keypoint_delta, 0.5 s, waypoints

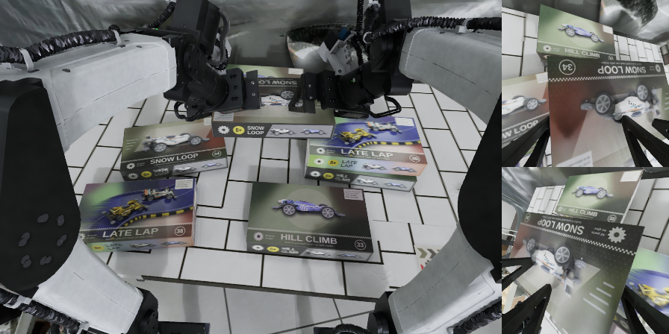R 118 391 473, -48 76 44, 87 38 30, 94. L -36 388 482, 35 76 54, 94 -32 -14, 94. Camera 558, -1 77 64, 100 1 0

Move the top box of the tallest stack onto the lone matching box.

R409496511486485478471492506 L437495485518477496528496509
